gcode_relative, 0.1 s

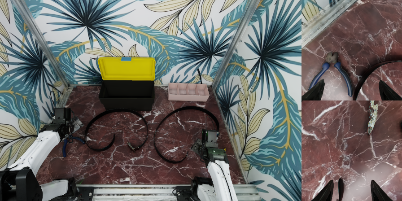R 197 -345 95, 45 -16 -88, -59 -79 -16, 57. L 305 365 119, 49 28 -83, 66 -74 14, 87. Camera -106 -59 894, 62 -2 -79, -1 -100 2

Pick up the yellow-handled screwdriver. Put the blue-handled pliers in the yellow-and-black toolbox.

T1 G91 G1 X-6.8 Y-7.3 Z-6.3 A-0.5 B1.6 C1.0 S51.0
T2 G91 G1 X-4.4 Y5.9 Z-4.5 A0.5 B1.3 C0.3 S92.8
